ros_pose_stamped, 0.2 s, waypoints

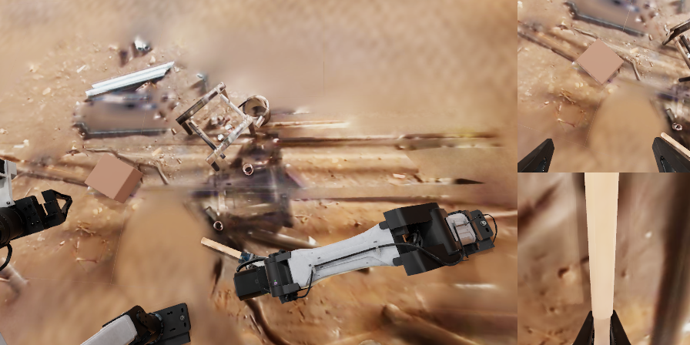R 26 21 24, 3 2 -100, 79 -61 1, 15. L 281 439 310, 49 -2 -87, -3 -100 0, 94. Camera 3 -18 855, 35 3 -94, -28 -95 -14
right_pose: {position: {x: 0.0259, y: 0.0212, z: 0.0237}, orientation: {x: -0.898, y: -0.440, z: -0.015, w: 0.003}}
right_gripper: {position: 0.0151}
left_pose: {position: {x: 0.2812, y: 0.4393, z: 0.3095}, orientation: {x: 0.967, y: -0.012, z: 0.255, w: 0.005}}
left_gripper: {position: 0.0943}

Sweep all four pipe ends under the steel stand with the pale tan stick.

right_pose: {position: {x: 0.0286, y: 0.0141, z: 0.0279}, orientation: {x: -0.893, y: -0.450, z: 0.000, w: 0.012}}
right_gripper: {position: 0.0004}
left_pose: {position: {x: 0.2812, y: 0.4392, z: 0.3095}, orientation: {x: 0.967, y: -0.012, z: 0.255, w: 0.005}}
left_gripper: {position: 0.0945}
